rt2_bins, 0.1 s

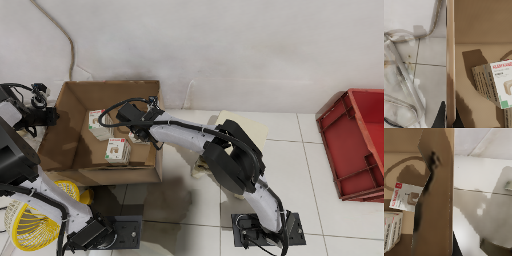R 354 117 212, 54 -1 -84, 1 -100 3, 5. L 412 516 217, 57 -1 -82, 0 -100 1, 5. Camera -20 2 882, 49 -2 -87, -2 -100 1

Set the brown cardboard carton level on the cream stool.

0 128 125 142 128 128 128 255 128 125 141 128 128 128 255
